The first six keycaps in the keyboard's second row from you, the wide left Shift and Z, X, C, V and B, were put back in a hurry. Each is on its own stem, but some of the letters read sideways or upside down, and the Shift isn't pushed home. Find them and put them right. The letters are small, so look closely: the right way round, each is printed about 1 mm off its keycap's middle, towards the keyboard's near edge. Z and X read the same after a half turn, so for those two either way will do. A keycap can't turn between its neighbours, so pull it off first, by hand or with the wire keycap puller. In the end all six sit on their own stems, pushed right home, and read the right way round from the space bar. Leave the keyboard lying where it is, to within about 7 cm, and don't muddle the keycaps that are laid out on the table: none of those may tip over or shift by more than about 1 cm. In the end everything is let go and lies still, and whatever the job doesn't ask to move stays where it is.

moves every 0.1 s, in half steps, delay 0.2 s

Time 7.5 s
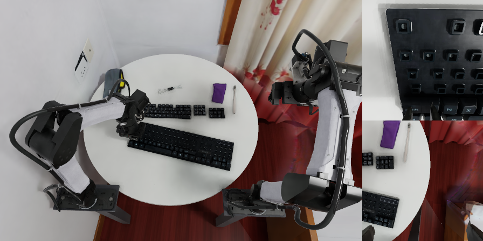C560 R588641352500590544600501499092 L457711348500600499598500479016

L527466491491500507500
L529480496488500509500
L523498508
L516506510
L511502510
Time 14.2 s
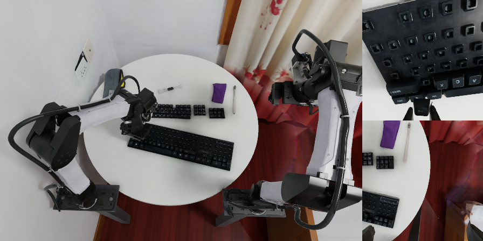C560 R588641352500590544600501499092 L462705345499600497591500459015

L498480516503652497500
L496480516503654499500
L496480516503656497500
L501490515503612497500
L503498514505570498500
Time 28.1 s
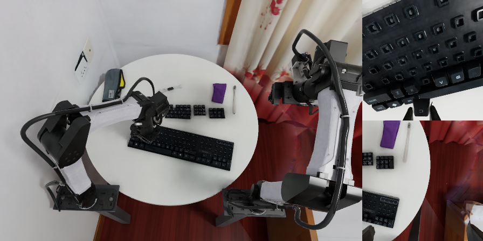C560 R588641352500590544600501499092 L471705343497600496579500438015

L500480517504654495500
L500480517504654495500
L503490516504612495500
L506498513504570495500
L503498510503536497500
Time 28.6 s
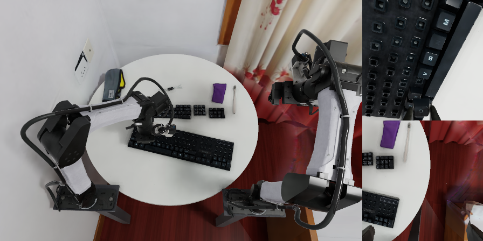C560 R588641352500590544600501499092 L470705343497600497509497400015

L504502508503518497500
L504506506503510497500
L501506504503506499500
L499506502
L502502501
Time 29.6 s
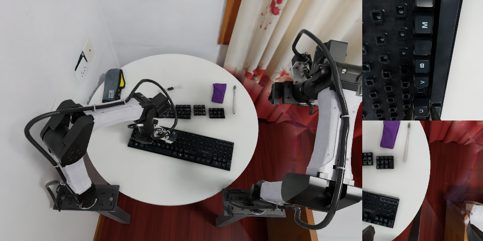C560 R588641352500590544600501499092 L471707344497600498481497402015

hold
hold
L501498503
L501498503
L500500500
hold
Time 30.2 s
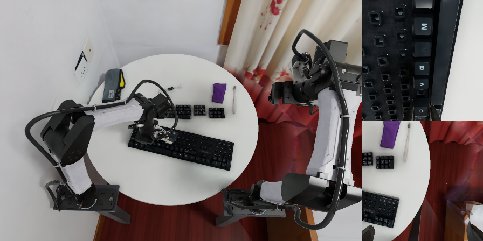C560 R588641352500590544600501499092 L472708344497600498480497402015

hold
L501498503
hold
L502498501
L502500501
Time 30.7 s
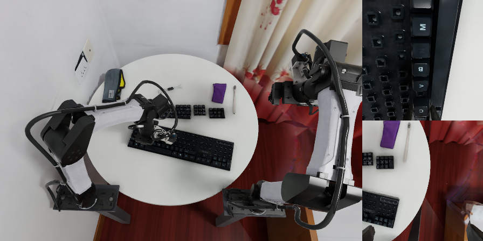C560 R588641352500590544600501499092 L472708344497600498480497402015

hold
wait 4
L503500499
L503502499
hold
L500504500
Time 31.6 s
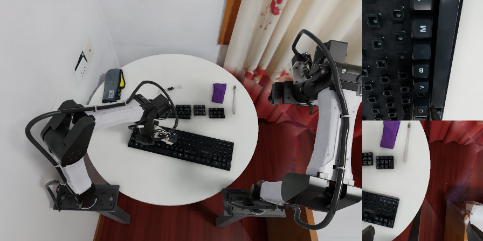C560 R588641352500590544600501499092 L472708344498600499479498402015

hold
L498506499
L499508497
L499508497
L500508500
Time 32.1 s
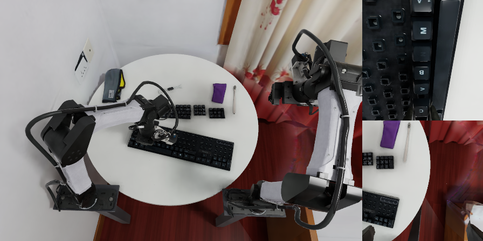C560 R588641352500590544600501499092 L472709344498600499479499402015

L500512500
L498516499
L497520497
L497524497
L497524497
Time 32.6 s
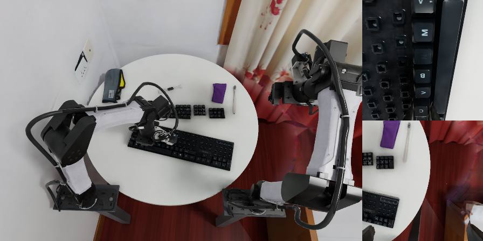C560 R588641352500590544600501499092 L472710344499600500479500402015

L497520497
L499516497
L501510498
L499510497
L501510498
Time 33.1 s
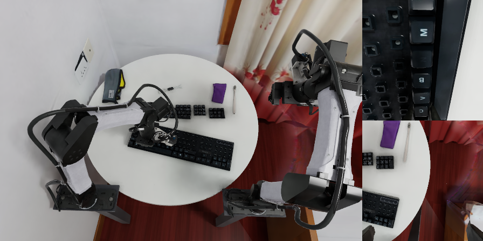C560 R588641352500590544600501499092 L472712344498600500479500402015

L501510498
L499510497
L501510498
L501506498496500501514
L499500497496500501508
L503486499499500496500
L508470501503500492500
L511454504509500488500
L514436507512500483500
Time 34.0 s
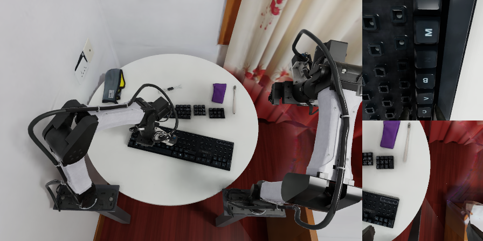C560 R588641352500590544600501499092 L472712345498600501479501402023

L497438508503492492500
L477452504490484503500
L483468511490484503500
L498478518497444497500
L503486514499404496500
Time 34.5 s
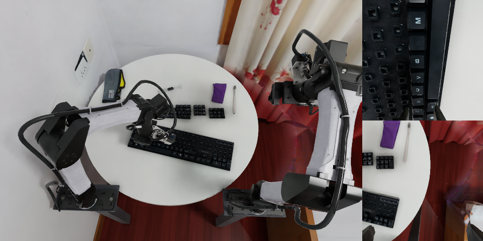C560 R588641352500590544600501499092 L470705344497600500480499402023

L503488510499370496500
L504486512499352496500
L504486512499344496500
L504486512502340494500
L505486510502338494500
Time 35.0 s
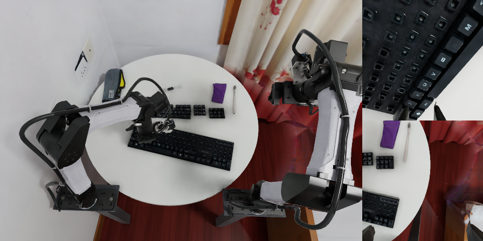C560 R588641352500590544600501499092 L470705344496600499527500404023

L505486510502338494500
L507496509499382496500
L510506508499424496500
L508506507499458496500
L509508505501476496500
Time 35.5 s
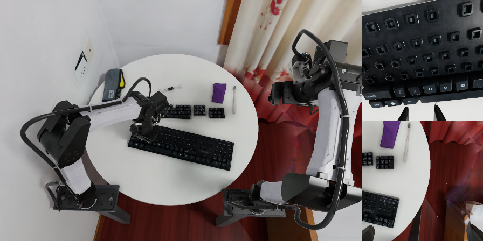C560 R588641352500590544600501499092 L471705344497600498593502464023

L506508502499484497500
L503512499498488499500
L501512496498490499500
L501510496498492499500
L502506494498494499500
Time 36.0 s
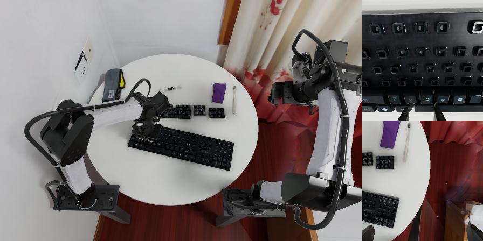C560 R588641352500590544600501499092 L472707345498600499597501476023

L502506494
L502504494
L502504494
L503504497
L503504497
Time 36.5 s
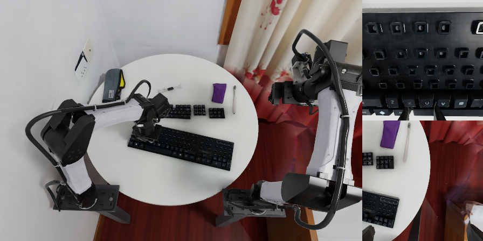C560 R588641352500590544600501499092 L472709345499600499597501477023

L504504495
L504502495
L502502494
L502502494
L501502496
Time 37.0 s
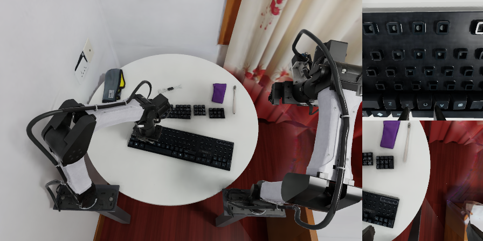C560 R588641352500590544600501499092 L472709345499600499597501477023

L503502497
L501502496
L501502496
L501502496
hold
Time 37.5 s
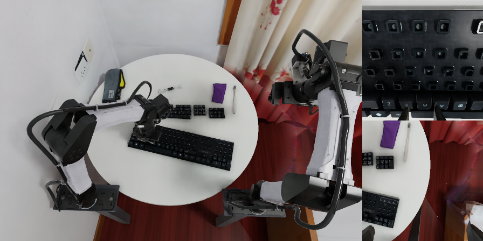C560 R588641352500590544600501499092 L472709345498600499597501477023

hold
hold
hold
L500502500500500500493
L503502499500500500493
hold
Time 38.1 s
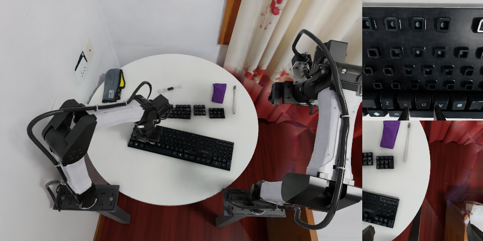C560 R588641352500590544600501499092 L473710344499600498598501479021

L503502499
L500502500
L500504500
hold
L500504500
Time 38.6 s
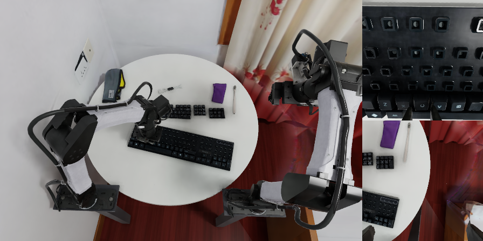C560 R588641352500590544600501499092 L473710344499600498598501479016

hold
hold
L500502500
L500502500
L500504500
hold
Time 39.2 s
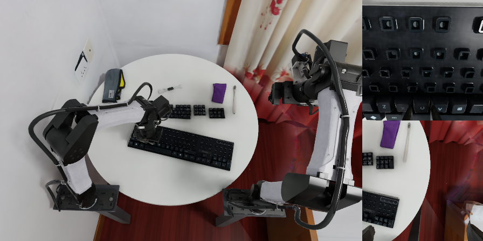C560 R588641352500590544600501499092 L473711344499600498598501479016

L500504500
hold
L500504500
hold
hold
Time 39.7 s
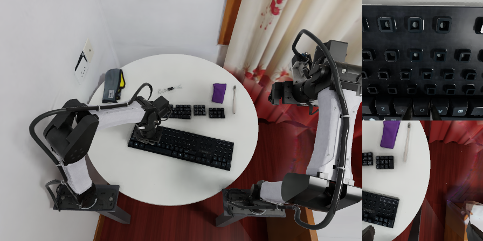C560 R588641352500590544600501499092 L473711344499600498598501479016

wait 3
L500502500500500500493
L500502500500500500493
L498502499500500500495
L498500499500500500495
L498500499500500500495
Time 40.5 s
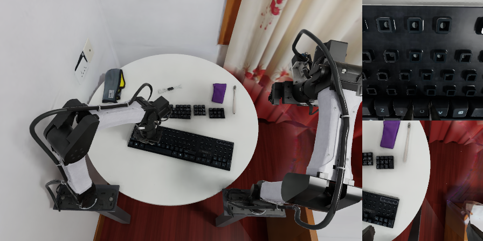C560 R588641352500590544600501499092 L473712344499600498598501479015

L498500499500500500505
hold
L503486503503500497500
L506470506507500492500
L509454512513500488500
L512438515516500485500
L495434513506508494500
L479442510497514503500
L482456515494516504500
L495464526501556498500
L502474524504594495500
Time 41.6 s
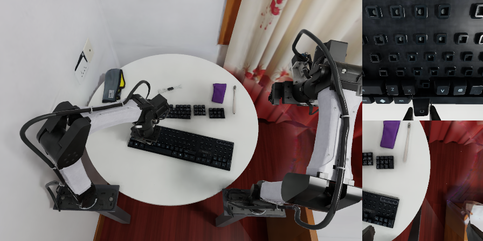C560 R588641352500590544600501499092 L471706342498600497597501476015

L504480518504626495500
L504482518504642495500
L504482518504650495500
L503482516501652496500
L503482516501654496500
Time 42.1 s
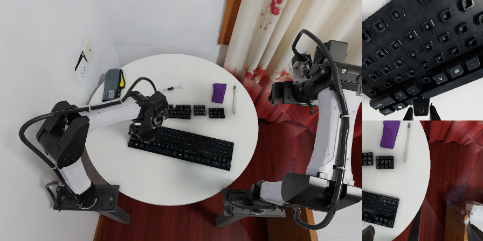C560 R588641352500590544600501499092 L470705343497600497567499426015

L505482517504656495500
L507490515504614495500
L510498512504570495500
L509498512503536497500
L506504506501518498500
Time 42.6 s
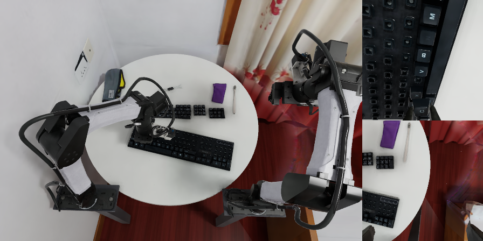C560 R588641352500590544600501499092 L470705344497600497490497401015

L505508504500510500500
L505506504501508498500
L504504501500506500500
L504502499
L506502500
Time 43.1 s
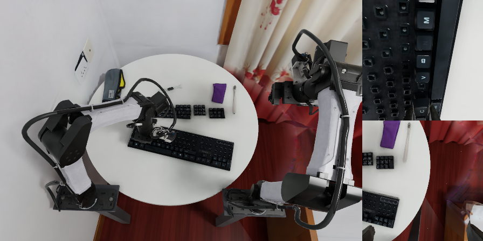C560 R588641352500590544600501499092 L471706344498600498481498402015

L506500502
L504500501
L504498501
L504498501
L504498501
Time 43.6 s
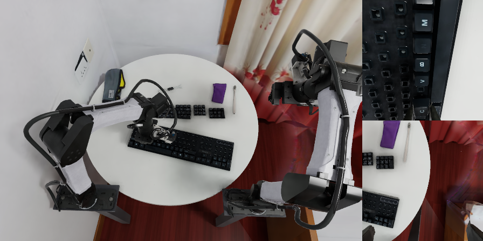C560 R588641352500590544600501499092 L471707344497600498481497402015

L504498501
L504500501
L504500501
hold
L502502501
hold
L503502499
hold
L501502498
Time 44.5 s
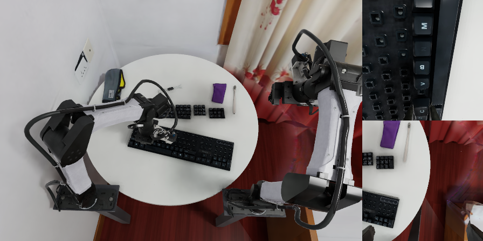C560 R588641352500590544600501499092 L471708344498600498479498402015

L501504498
hold
hold
hold
hold
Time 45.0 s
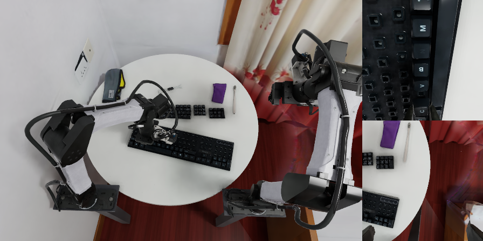C560 R588641352500590544600501499092 L472708344498600498479498402015

hold
L501502498
L503502499
L501504498
hold
L500504500
L500504500
L500506500
L500506500
L500506500
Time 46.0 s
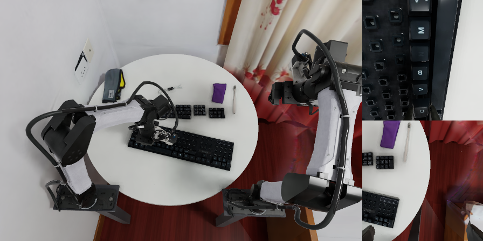C560 R588641352500590544600501499092 L472709344498600498478498402015

L500510500
L500512500
L498514499
L499518497
L499518497
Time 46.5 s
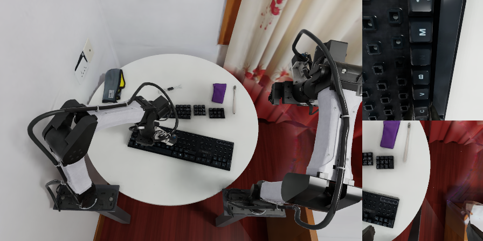C560 R588641352500590544600501499092 L472711344498600499478498402015

L499510497
L499510497
L499510497
L499510497
L499510497
L499510497
L499510497
L499510497
L499506497498500499514
L499500497498500499508
L503484499501500496500
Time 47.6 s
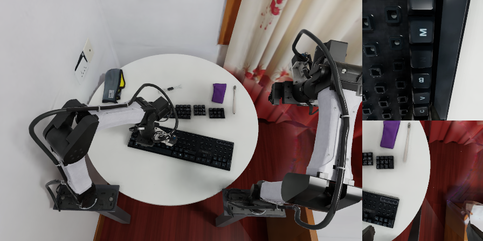C560 R588641352500590544600501499092 L472712344498600499478498402015

L505470498503500491500
L511452506511500487500
L512436509515500482500
L530440500503492492500
L540456489492486504500
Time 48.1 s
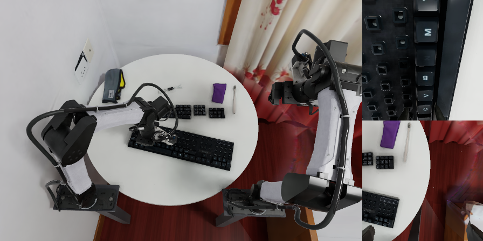C560 R588641352500590544600501499092 L472711345499600501478501402023

L549470494490482505500
L537482505496440501500
L519486507499400497500
L512484507501370496500
L512484507501356496500
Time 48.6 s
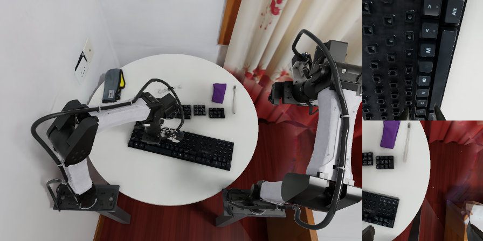C560 R588641352500590544600501499092 L477705343497600499485498401023

L512486507501348496500
L512486507501346496500
L511486506501344496500
L510486508503342497500
L512496507503384497500
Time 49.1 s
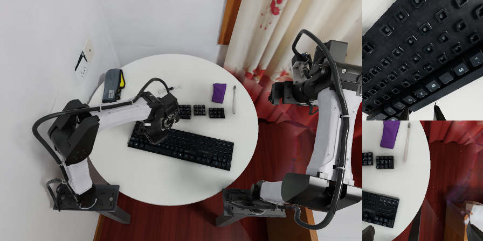C560 R588641352500590544600501499092 L478705343497600498569500427023

L515506505503426497500
L514506503501462498500
L513510500501480498500
L511510500501488498500
L509512499501492498500
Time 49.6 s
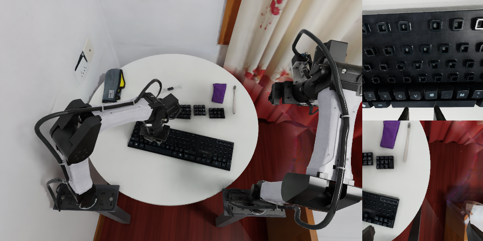C560 R588641352500590544600501499092 L480706343498600498596501474023

L503512497500494500500
L501512496
L501506496
L501504498
L501502498
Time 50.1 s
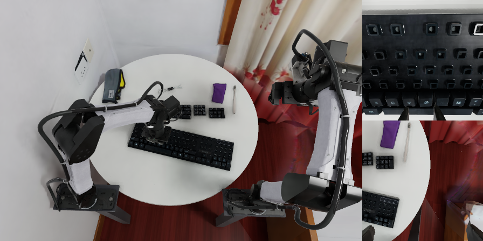C560 R588641352500590544600501499092 L482708343499600499597501477023

L501504498
L501504498
hold
L501504498
hold
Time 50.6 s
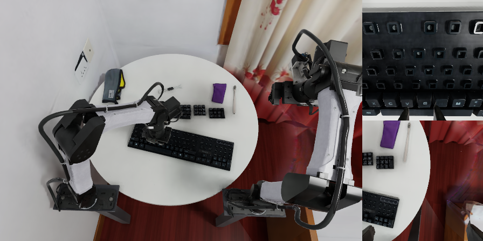C560 R588641352500590544600501499092 L482709343499600499597501477023

hold
L500502500
L500504500
L501504498
hold
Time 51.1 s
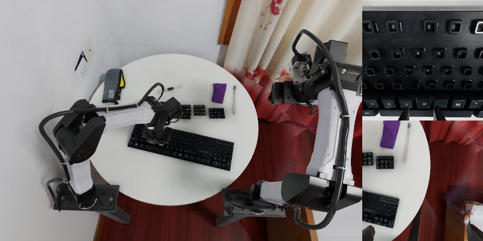C560 R588641352500590544600501499092 L482709343499600499597501478023

hold
hold
hold
L503502499500500500493
L503502499498498499493
L501502498
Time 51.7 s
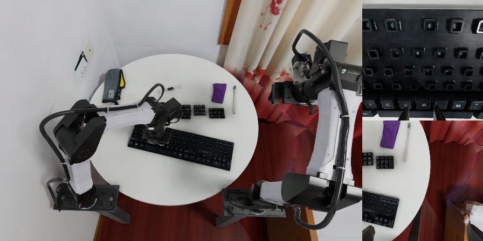C560 R588641352500590544600501499092 L482710342499600499598501478023

L501502498
hold
L500502500
L500504500
hold
L500504500
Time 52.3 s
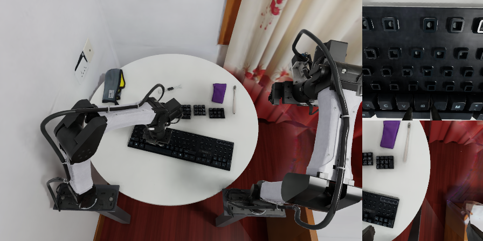C560 R588641352500590544600501499092 L482710342499600498598501479016

hold
L500504500
hold
L498504499
L498504499
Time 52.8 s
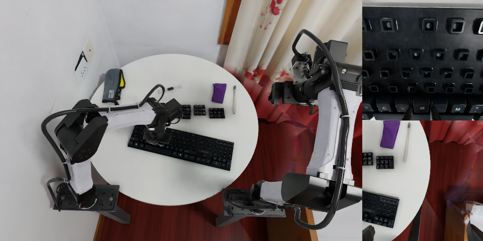C560 R588641352500590544600501499092 L482711342499600498598500479016

L498504499
hold
L500504500
L500504500
L500504500
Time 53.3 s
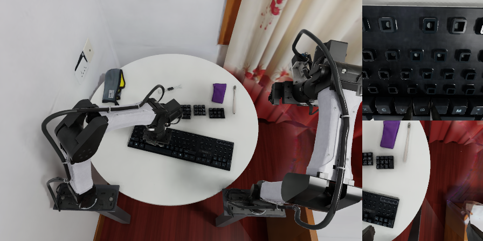C560 R588641352500590544600501499092 L482711342499600498598500479016

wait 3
L500502500500500500493
L500502500500500500494
L498500499499500502495
L498500499499500502495
L500500500500500500495
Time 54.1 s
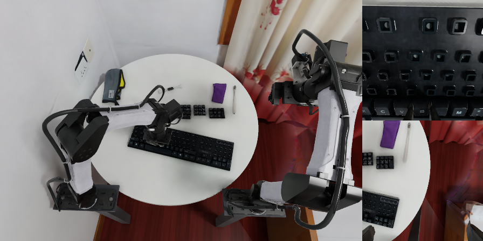C560 R588641352500590544600501499092 L482712342499600498598500479015

L500500500500500500505
hold
L503486503503500497500
L506470506507500492500
L509454510510500489500
L513438511514500484500
L495432513507508492500
L481432512500516500500
L484446515499516502500
L499458525504556495500
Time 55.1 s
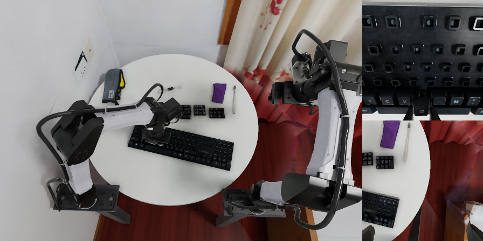C560 R588641352500590544600501499092 L481708341499600498598501478015

L506468525505594491500
L505472521505626491500
L506474519505642491500
L504474518505648491500
L504474518505652491500
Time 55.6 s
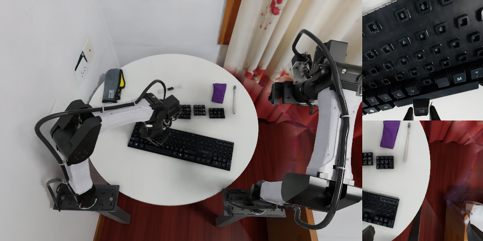C560 R588641352500590544600501499092 L480705341496600495579500439015

L504474518505654493500
L504474518505656493500
L506484517505614493500
L510492514506570494500
L508492513506536494500
